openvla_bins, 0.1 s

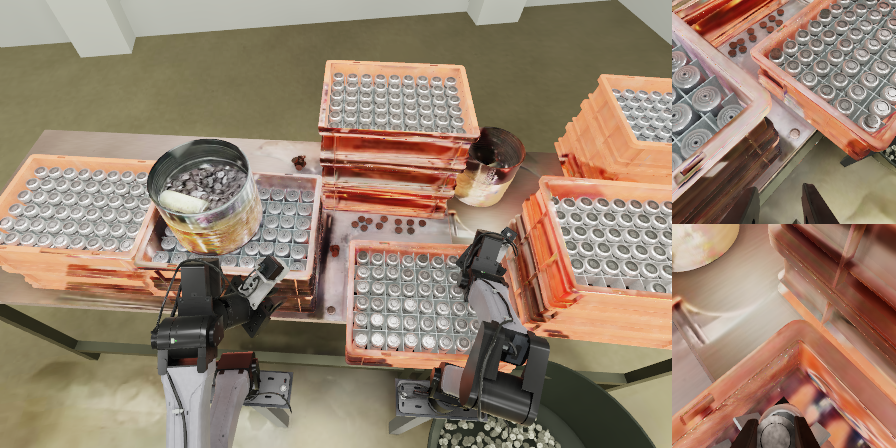R 391 96 968, 46 -10 88, 73 61 -31, 22. L -118 144 737, 57 -7 82, 66 64 -40, 26. Camera 969, 1 -55 -83

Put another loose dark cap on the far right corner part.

128 128 128 128 128 128 33 128 128 128 128 128 128 73
